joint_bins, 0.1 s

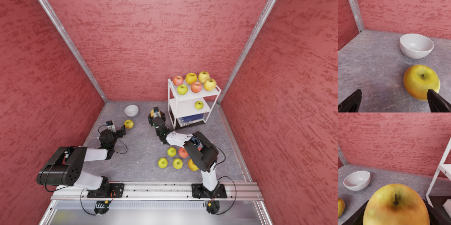R joints 45 114 68 35 29 6, 452 34 180, 95 27 -16, 27 -96 0, 72. L joints 0 90 19 52 -8 -5, 387 327 91, 94 13 -31, 15 -99 5, 91. Camera -52 -62 799, 64 -1 -77, 0 -100 1

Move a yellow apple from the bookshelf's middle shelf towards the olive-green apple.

125 138 139 126 125 127 85 128 128 128 128 128 128 255
